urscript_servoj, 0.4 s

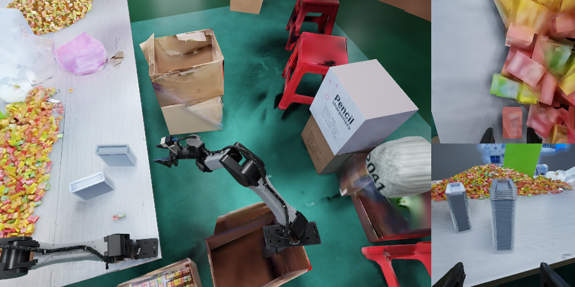R joints 45 146 89 55 -40 0, 368 207 99, 9 100 -3, 100 -9 -2, 70. L joints 100 137 109 -44 3 9, -78 839 21, 0 33 -94, 100 -1 0, 30. Camera -146 -20 990, 52 -3 -86, -9 -100 -2
servoj([0.7803, 2.5450, 1.5555, 0.9525, -0.6997, -0.0014]) # right
rq_move(64) # right
servoj([1.7372, 2.3844, 1.9063, -0.7635, 0.0586, 0.1602]) # left
rq_move(173) # left

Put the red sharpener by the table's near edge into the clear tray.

rq_move(62) # right
servoj([1.7400, 2.3876, 1.8913, -0.7534, 0.0595, 0.1629]) # left
rq_move(175) # left
